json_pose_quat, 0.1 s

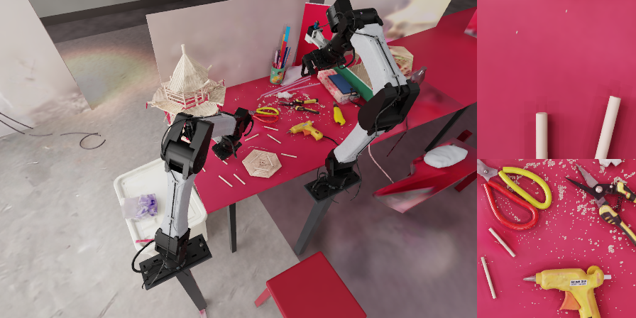R 281 -354 317, 50 1 -87, 1 -100 -1, 95. L 300 10 32, 37 10 -92, 31 -95 2, 17. Camera -323 254 836, 56 -28 -78, -46 -89 0
{"right": {"position": [0.281, -0.354, 0.317], "rotation": [0.004, -0.966, -0.002, -0.258], "gripper": 0.095}, "left": {"position": [0.300, 0.010, 0.032], "rotation": [0.020, -0.968, -0.157, -0.195], "gripper": 0.017}}

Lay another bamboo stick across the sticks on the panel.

{"left": {"position": [0.299, 0.015, 0.013], "rotation": [0.036, -0.970, -0.154, -0.185]}}
